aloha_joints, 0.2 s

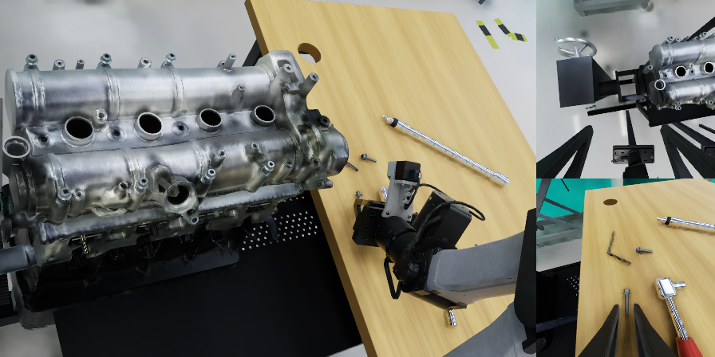R joints -28 100 25 38 -14 -11, 351 -363 21, 80 -14 -59, -17 -98 -1, 21. L joints 13 77 97 -85 8 12, 270 274 307, 44 -2 -90, 0 -100 2, 92. Camera 1 214 740, 44 -44 -78, -22 -90 38
[0.235, 1.338, 1.701, -1.484, 0.134, 0.205, 1.00, -0.490, 1.742, 0.430, 0.665, -0.249, -0.197, 0.23]

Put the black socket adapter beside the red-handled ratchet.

[0.235, 1.338, 1.701, -1.484, 0.134, 0.205, 1.00, -0.487, 1.730, 0.425, 0.657, -0.240, -0.198, 0.24]
